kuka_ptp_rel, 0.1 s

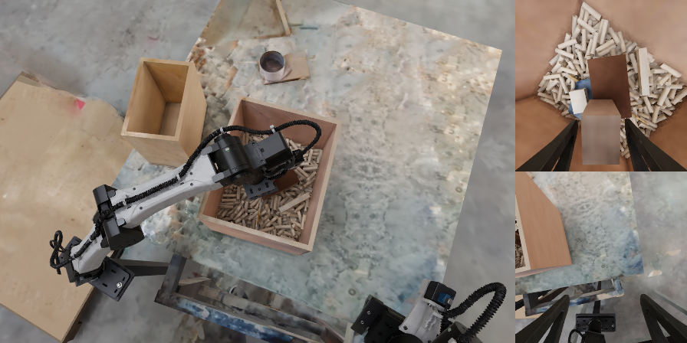R joints -12 76 98 -84 -6 -10, 271 -341 316, 48 0 -88, -1 -100 0, 94. L joints -36 134 138 -79 -3 6, 416 10 161, 25 -12 -96, -65 -75 -8, 63. Camera 219 -90 942, 25 14 -96, 50 -87 0

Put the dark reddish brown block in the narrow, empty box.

L: PTP_REL {A1 -0.03, A2 -0.07, A3 -0.19, A4 0.02, A5 -0.01, A6 -0.03}
L: GRIP(62.1)
